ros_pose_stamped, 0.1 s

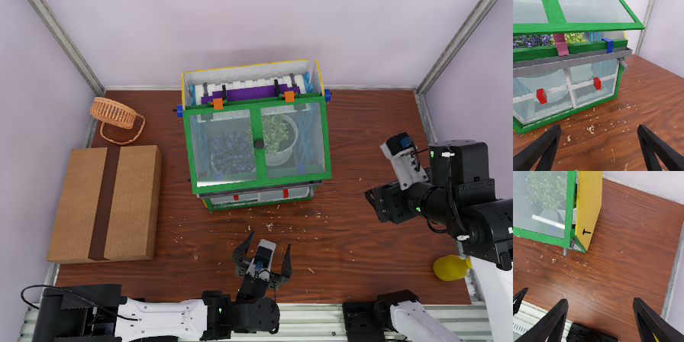R 232 -249 303, 53 18 -83, 34 -94 1, 73. L 161 -18 148, 91 -35 -20, -36 -93 0, 87. Camera 9 11 875, 42 0 -91, -2 -100 -1
right_pose: {position: {x: 0.2324, y: -0.2491, z: 0.3028}, orientation: {x: -0.942, y: -0.168, z: -0.288, w: 0.046}}
right_gripper: {position: 0.0733}
left_pose: {position: {x: 0.1615, y: -0.0179, z: 0.1482}, orientation: {x: 0.763, y: -0.140, z: 0.621, w: 0.116}}
left_gripper: {position: 0.0870}

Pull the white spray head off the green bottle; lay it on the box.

right_pose: {position: {x: 0.2219, y: -0.2552, z: 0.2942}, orientation: {x: -0.940, y: -0.182, z: -0.279, w: 0.066}}
right_gripper: {position: 0.0743}
left_pose: {position: {x: 0.1544, y: -0.0265, z: 0.1338}, orientation: {x: 0.748, y: -0.084, z: 0.647, w: 0.118}}
left_gripper: {position: 0.0880}
